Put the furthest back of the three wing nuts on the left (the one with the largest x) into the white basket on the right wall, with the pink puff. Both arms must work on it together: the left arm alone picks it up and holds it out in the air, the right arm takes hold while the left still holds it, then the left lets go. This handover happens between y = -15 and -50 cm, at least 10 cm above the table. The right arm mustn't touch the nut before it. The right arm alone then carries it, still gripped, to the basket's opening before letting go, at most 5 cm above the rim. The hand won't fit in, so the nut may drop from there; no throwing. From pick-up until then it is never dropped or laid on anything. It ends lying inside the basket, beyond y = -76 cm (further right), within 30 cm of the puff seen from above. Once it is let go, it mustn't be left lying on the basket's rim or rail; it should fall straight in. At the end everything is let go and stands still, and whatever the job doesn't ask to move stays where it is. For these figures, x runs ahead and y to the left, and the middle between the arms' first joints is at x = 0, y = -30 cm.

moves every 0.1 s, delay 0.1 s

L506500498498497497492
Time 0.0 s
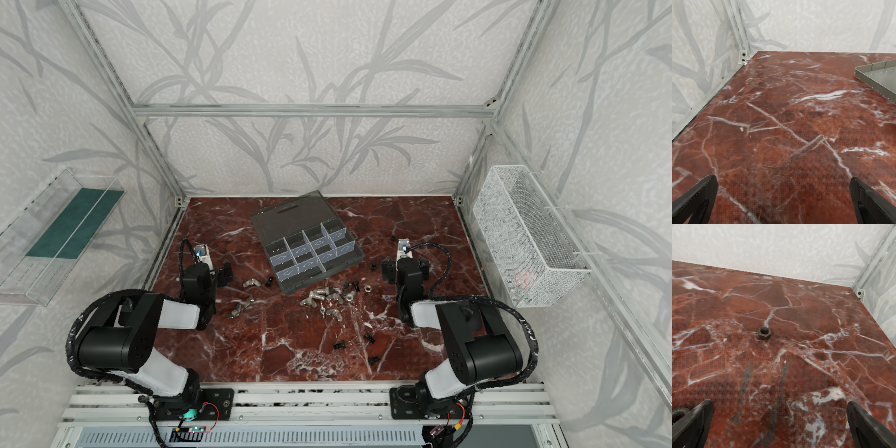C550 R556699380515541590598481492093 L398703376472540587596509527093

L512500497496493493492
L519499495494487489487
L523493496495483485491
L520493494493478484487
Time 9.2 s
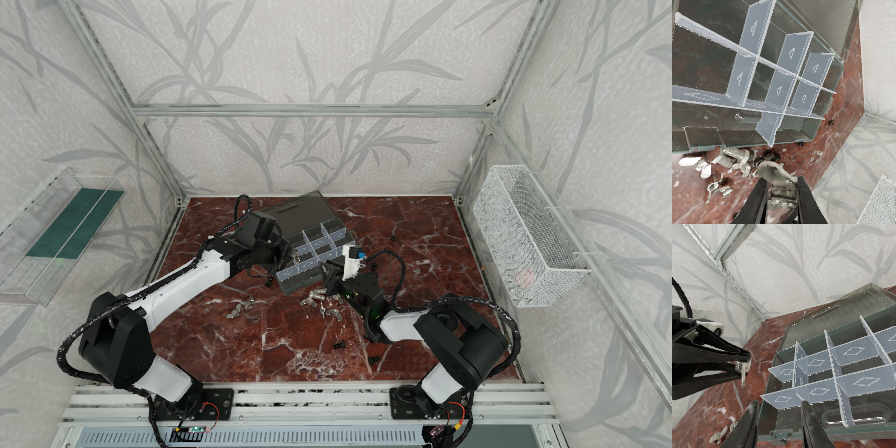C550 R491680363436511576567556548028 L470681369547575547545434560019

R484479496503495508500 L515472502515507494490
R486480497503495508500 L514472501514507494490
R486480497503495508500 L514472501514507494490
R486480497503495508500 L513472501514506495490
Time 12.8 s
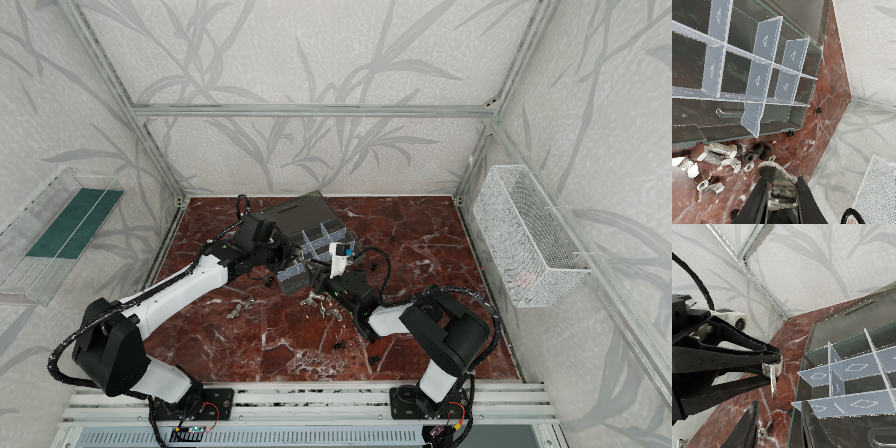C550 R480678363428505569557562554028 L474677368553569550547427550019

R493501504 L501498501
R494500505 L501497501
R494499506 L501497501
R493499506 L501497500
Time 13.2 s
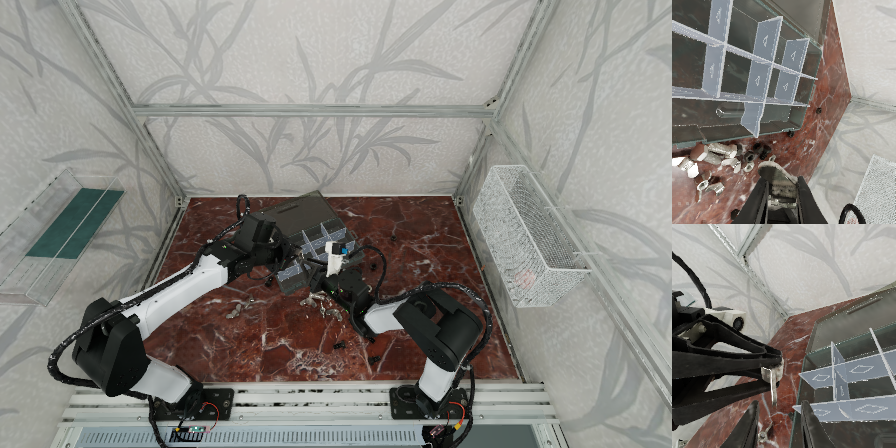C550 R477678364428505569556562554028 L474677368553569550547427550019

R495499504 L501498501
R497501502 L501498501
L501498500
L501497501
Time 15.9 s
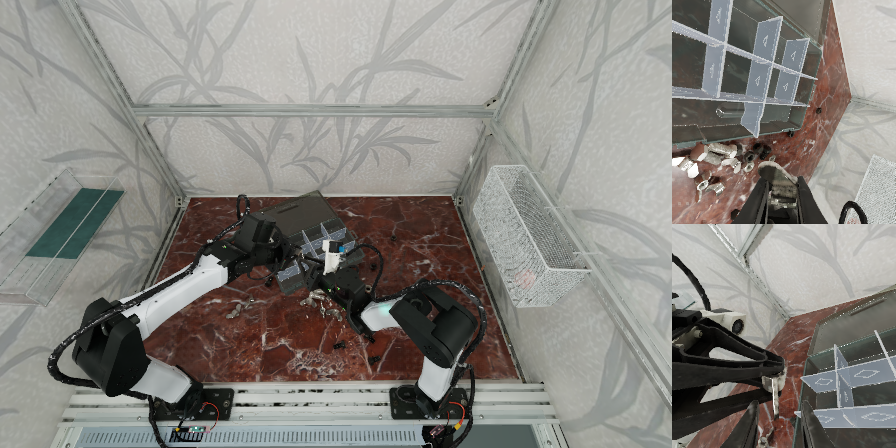C550 R476678365428505569556562555019 L474677368553569550547427550019

R501501500500500499490 L501498500
R502502500 L501498500
R502502500 L501498500
R502502500 L501498500
R502502500 L501498500
R502502500 L501498500
R502502500 L501498500
R502502500 L501498500
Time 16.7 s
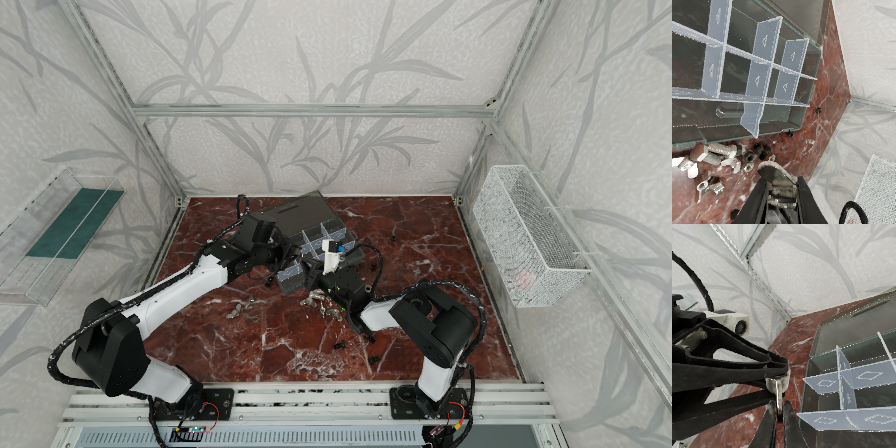C550 R475678365427504568555562555004 L474677369553568551546427550019

R502502500 L501498500
R502502500 L501498500
R502502500 L501498500
R502502500 L501498500
R502502500 L501498500
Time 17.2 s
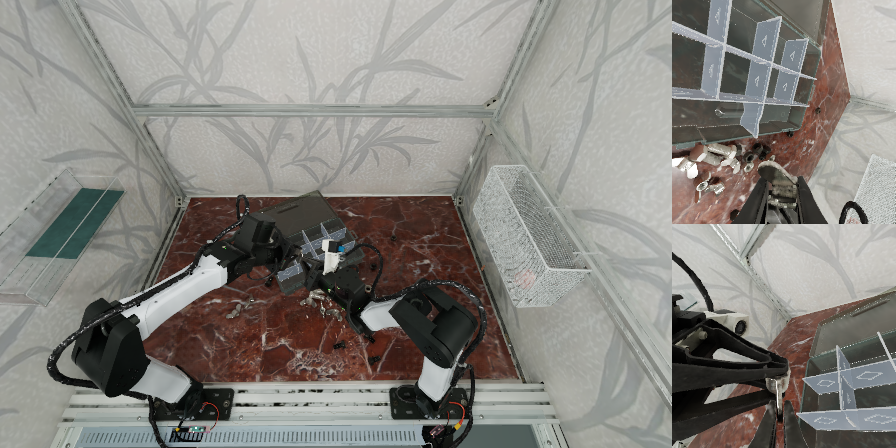C550 R475678365427504568556562555004 L474677369553568551546427550019

R501502500 L501498500
R501502500 L500498501
R501502500
R501502501
R501502500
R501502500
R501502500
R501502500
R501502500
R500502500
R500502500
R500502500
R501502500
R501502500
R501502500
R501502500 L501499500500500500528
R501502500 L500499500500500500528
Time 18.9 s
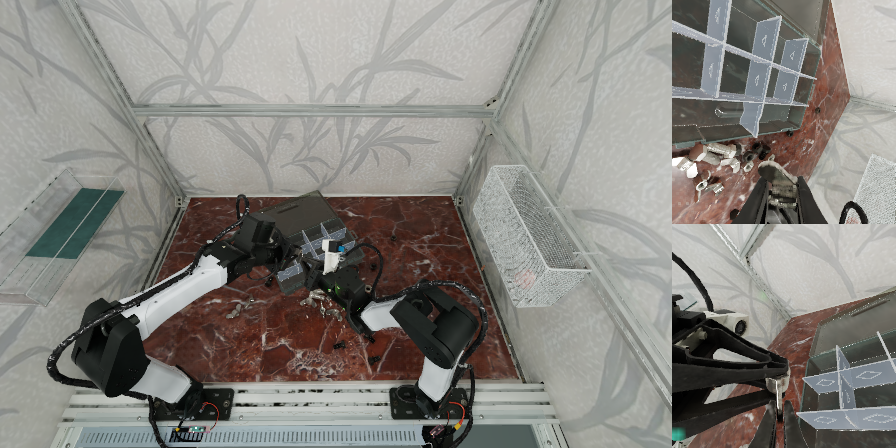C550 R475678365427505568556562555004 L474676368553568551546427550021

R501502500 L501499500500500500522
R499497499
R498495498502498503500
R498494498502498503497
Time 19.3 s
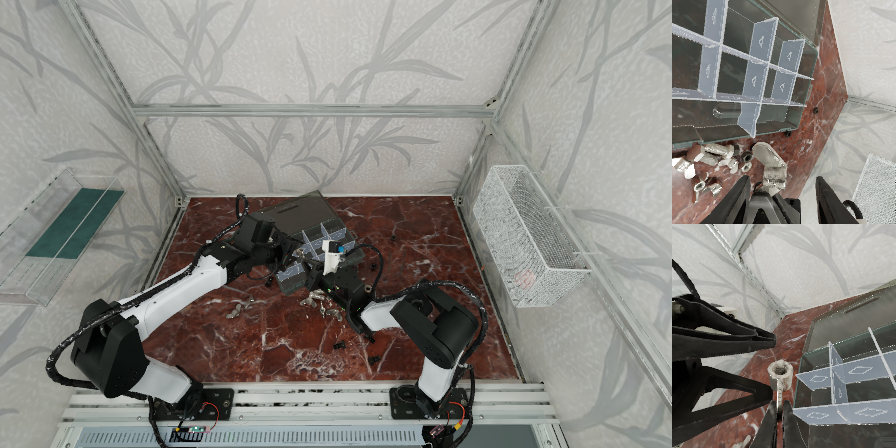C550 R476680366429508570559561553003 L474676369553567551546426549045

R498494498502498503497 L496497496
R498494497502498503497 L493493493
R508486494501499499497 L487486487499500501508
R519477490500501496497 L482482482499500501508
R530469491499503494497 L480485482498500502508
R536466496499506493497 L482490483497501503500
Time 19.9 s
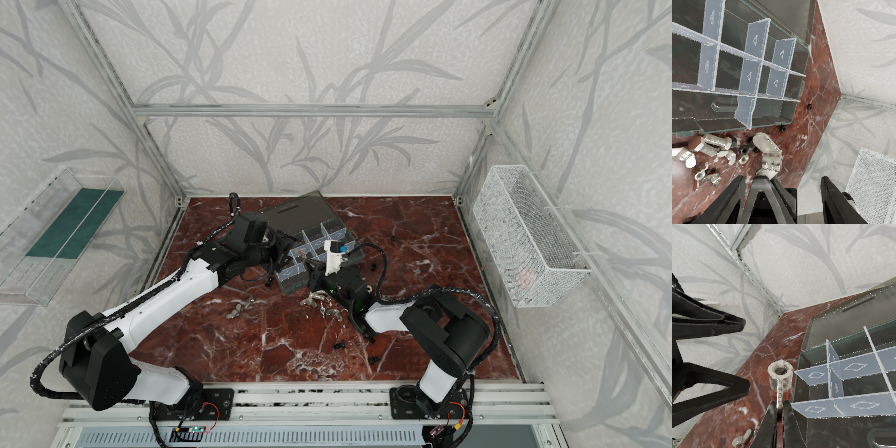C550 R479676364429510570560560553003 L472669365555565553544424547053

R537478500497507490497 L482496485495501503500
R526496501495505490497 L486501489495501503500
R526498502494505490497 L489500491496501503500
R528491504495506490498 L491498492497501503500
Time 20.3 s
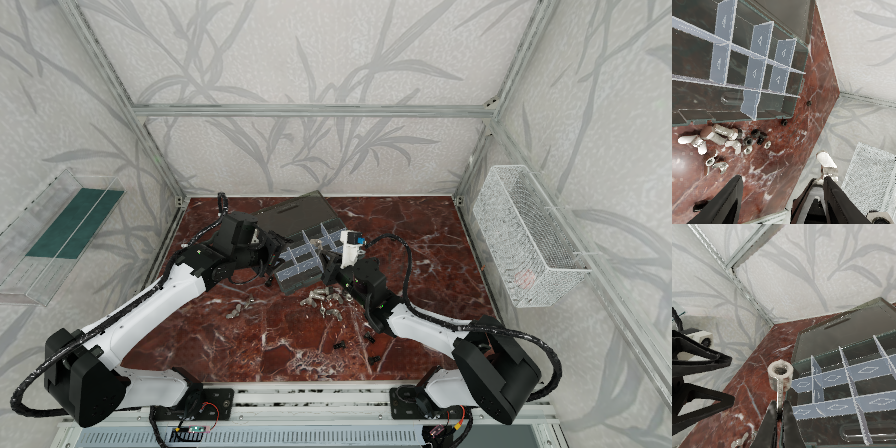C550 R491666363436514575568556548003 L468665361555565552545424548056

R534477506497508491498 L490497493498500502500
R525471506500506495498 L491497495
R525472506499506494498 L493500497
R527478506497507493498 L495503498497500502500
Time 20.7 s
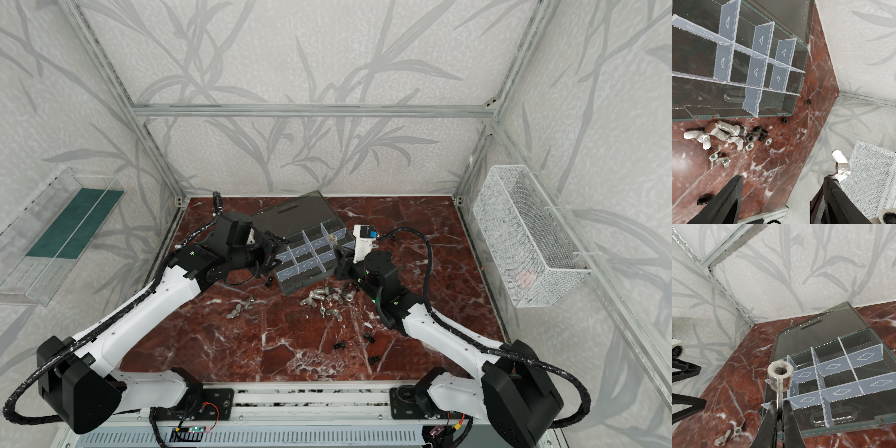C550 R501661364444522580576551540003 L466663359555565553545424548056

R534475507497508492498 L495505499497501502500
R527475505499506495498 L496504499497501502500
R527475504499506494498 L496504500498500502500
R528476504497507493498 L496504500498500502500
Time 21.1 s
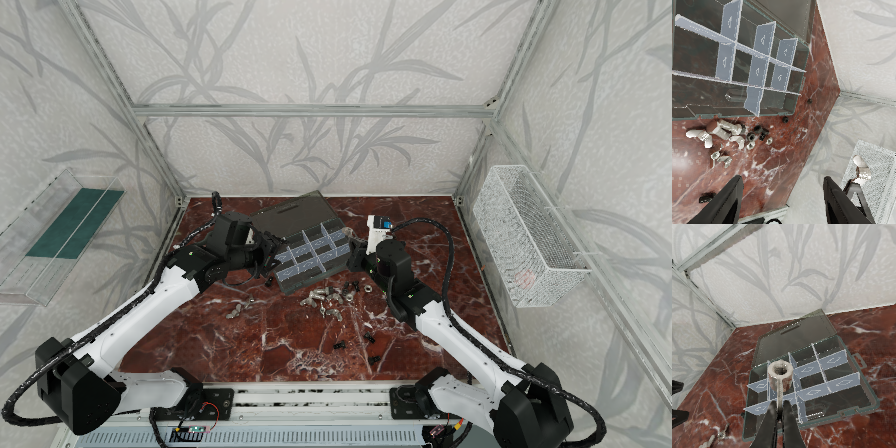C550 R511655366453528584583545531003 L466663359555566552545425548056

R534472506497509493498 L497504500498500502500
R527473504499507495498 L496504500
R528475503499507495498 L496504500
R530476503497508494498 L497504500
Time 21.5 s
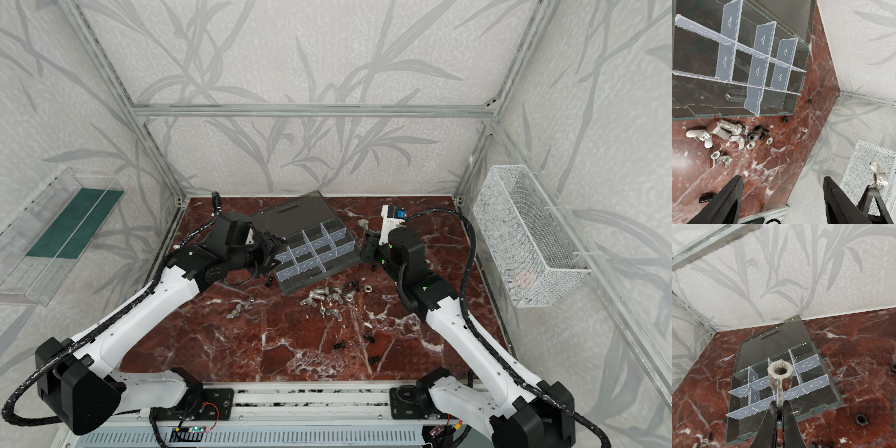C550 R521649368464534587589539522003 L466663359555566552545425548056

R536472505497510494498 L496504500498500502500
R528474503499507496498 L496504500
R528477503498507495498 L497504500
R530480502497508494498 L497504500
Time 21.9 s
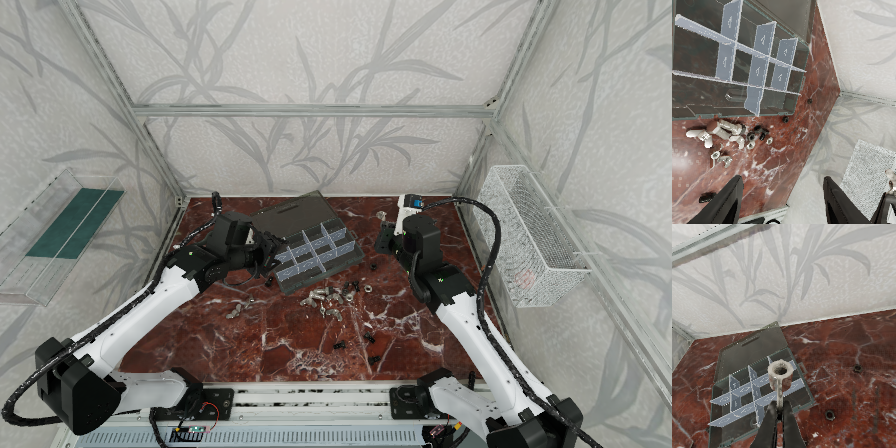C550 R532643369475539589593534512003 L466663359555566552545425548056

R536473504497510494498 L496504500498500502500
R527477505498507496498 L496504500
R528481505497507496498 L497504500
R530483504497508495498 L497504500498500502500
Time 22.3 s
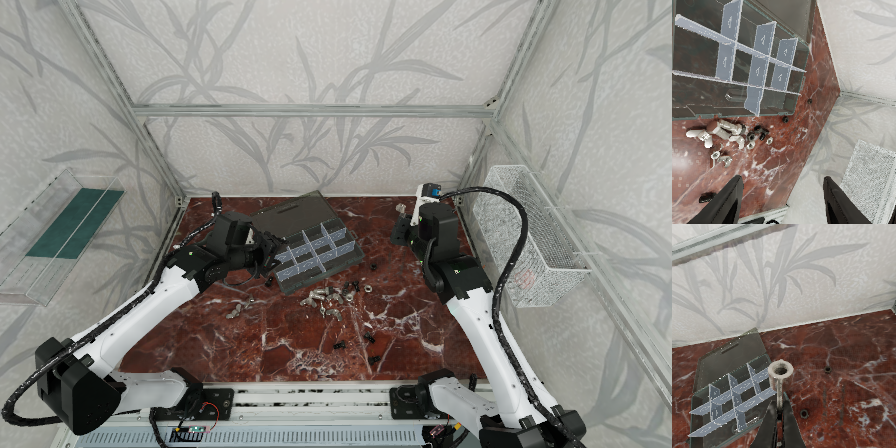C550 R543636370487542590596528501003 L466663359555566552545425548056

R536478504497510495498 L496504500
R527479503499508496498 L496504500
R528479503499508496498 L497504500
R531481503498508496498 L497504500
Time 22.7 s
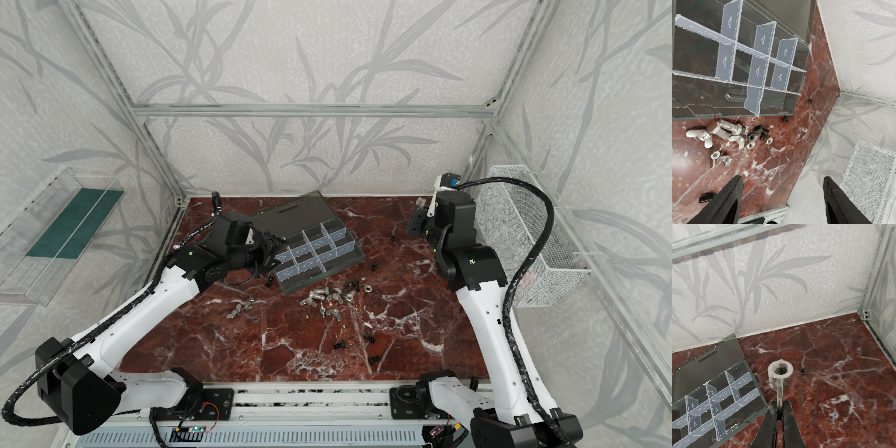C550 R554631370499545589597522490003 L466663359555566552545425548056

R538478504498511495498 L496504500
R528481503499508496498 L496504500
R528482502499508496498 L497504500
R532482501499509496498 L497504500
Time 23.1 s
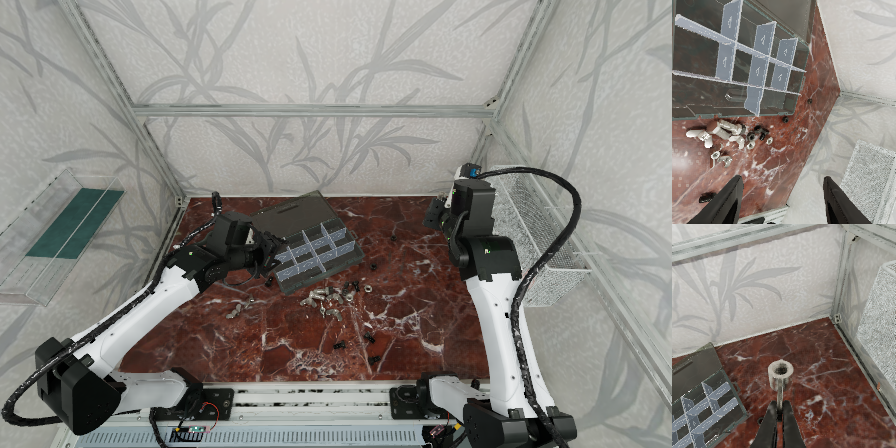C550 R565625370511547587596516479003 L466663359555566552545425548056

R539479502500511496498 L496504500
R530482502500508497498 L496504500
R529483501500508497498 L497504500
R532483500500509496498 L496504500498500502500
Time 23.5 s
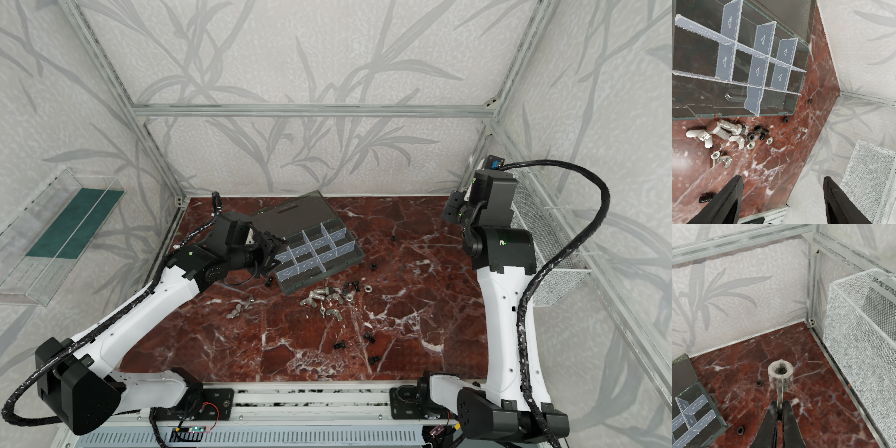C550 R576621369523548585594511468003 L466663359555566552545425548056

R539481499500511495498 L496504500
R531483500501509496498 L496504500
R532485499501509496498 L496504500498500502500
R534486497501509496498 L497504500
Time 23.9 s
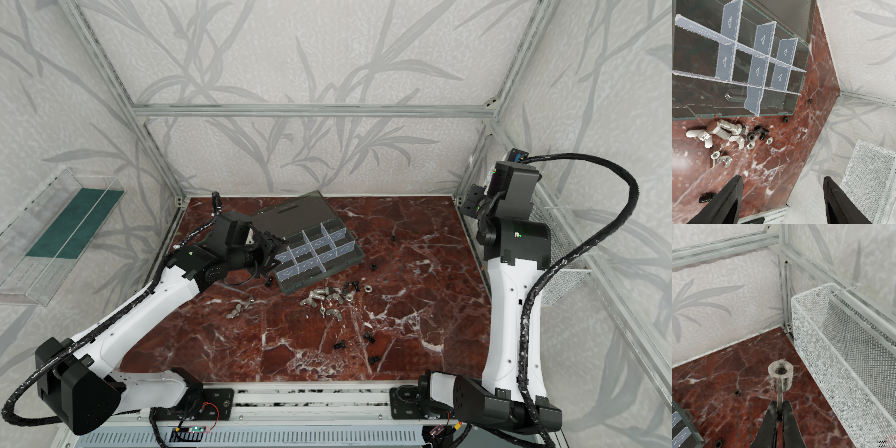C550 R588617368535548581590506458003 L466663359554566552545425548056

R542485495501511496498 L497503500
R532486498501509496498 L498502501
R531491497501509498498 L498503501
R530495495501509499498 L499503501
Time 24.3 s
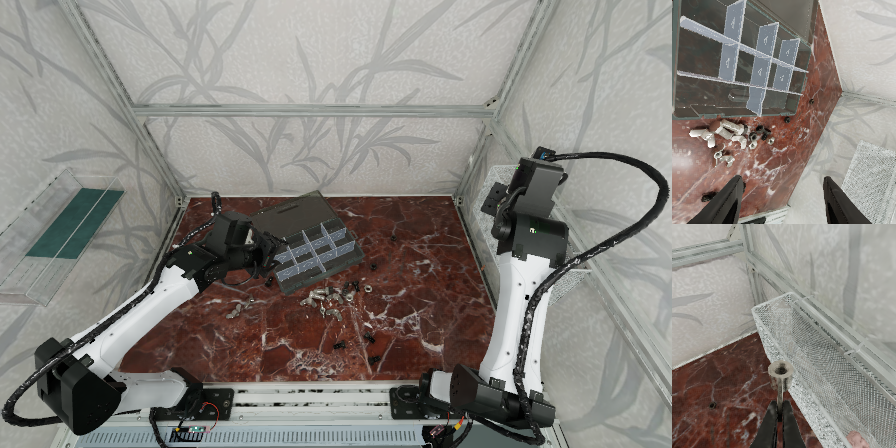C550 R600614365546547575585501447003 L465664359554567551546425549056

R532497494501509500498 L499503501
R528496495501508500498 L499503501
R521495499502506500498 L499503501
R516497501502504500498 L500503501
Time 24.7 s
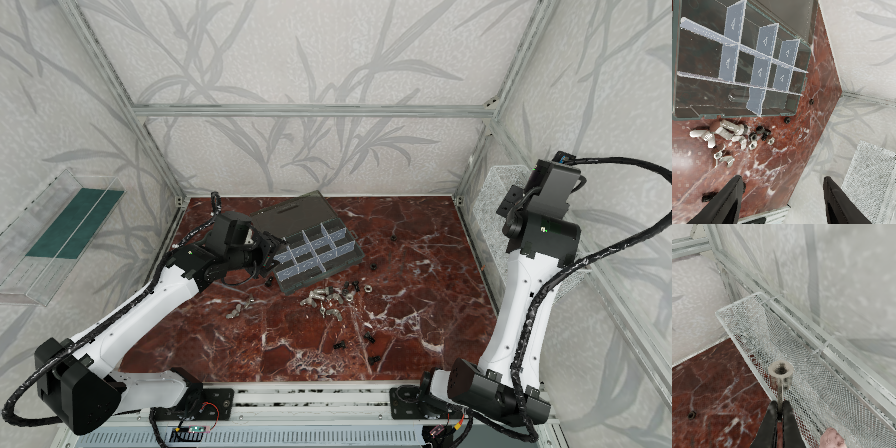C550 R609616361554549569579499439003 L465664359554567552546425549056

R513498501502503500498 L500503501
R511499502502503501498 L500503501
R510501503501503501498 L500503501
R509503503 L500503501
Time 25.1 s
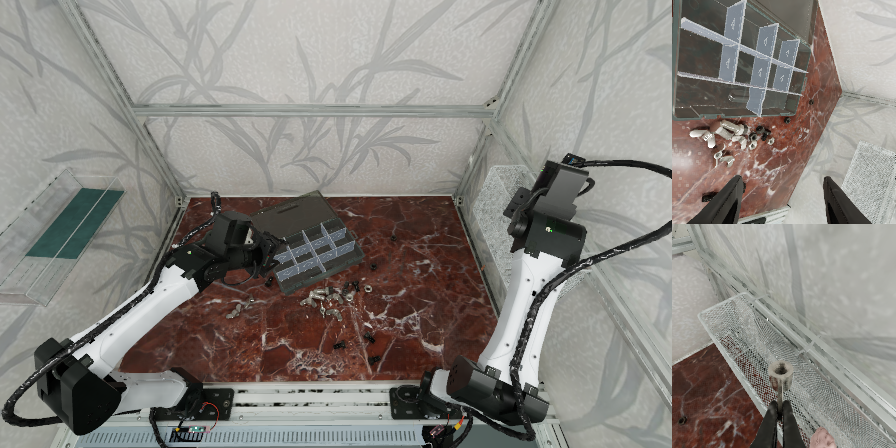C550 R613616359557549566576499436003 L465663359554567552546426549056

R510504503501503502498 L500503501
R511506503500503502498 L500504501
R508506504 L500504501
R506506506 L500504501
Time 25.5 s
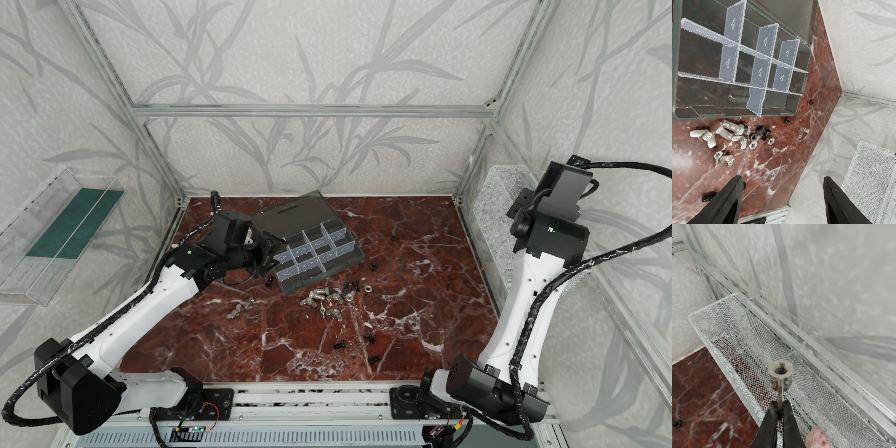C550 R615616358558549564575498434003 L465663359554567551546426549056

R504505506 L500504501
R504505506 L500504501
R504505507 L500503501
R504505507 L500503501
R504505507 L500503500
R504505507
